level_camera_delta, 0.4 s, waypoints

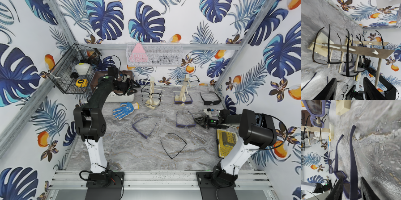R 343 762 411, -81 43 40, 46 89 -5, 31. L -86 561 547, 80 51 31, 51 -86 9, 47. Camera 794, 0 78 62, 100 0 0

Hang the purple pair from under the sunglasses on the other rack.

R492505504501500499499 L500500500500500500500
